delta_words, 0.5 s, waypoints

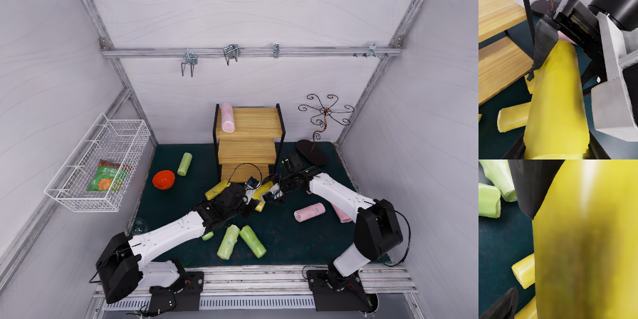R 105 732 440, -69 71 10, -45 -54 71, 76. L 53 688 385, 61 55 57, 70 -3 -72, 40. Camera 892, -1 76 65, 100 1 0

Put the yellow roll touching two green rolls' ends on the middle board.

R right 27 up 26 near 6 tipright 1 open 2 L left 10 down 4 near 10 tipnear 1 tipleft 1 close 40
